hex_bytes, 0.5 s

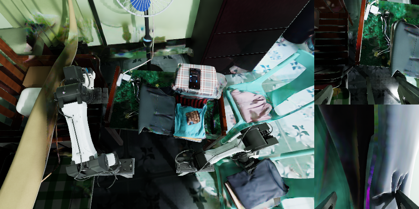R 546 1076 110, 35 72 -60, 32 -69 -65, 86. L -275 670 385, 0 88 47, 100 -2 4, 95. Camera 1573, 1 89 46, 100 -1 0

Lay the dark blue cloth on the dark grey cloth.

80491378A61880B7E18FA800800800800800800000
